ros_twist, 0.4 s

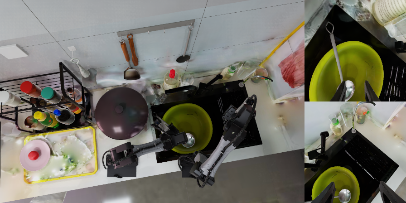R 237 -395 330, 52 -36 -77, -58 -82 0, 71. L 203 -65 86, 65 -7 -76, 51 -70 50, 31. Camera -4 11 1423, 26 2 -97, 0 -100 -2

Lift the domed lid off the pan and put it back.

right_twist: {linear: {x: 0.000, y: 0.000, z: 0.000}, angular: {x: 0.00, y: 0.00, z: 0.00}}
right_gripper: {position: 0.072}
left_twist: {linear: {x: 0.002, y: 0.002, z: 0.000}, angular: {x: 0.01, y: -0.01, z: 0.00}}
left_gripper: {position: 0.032}
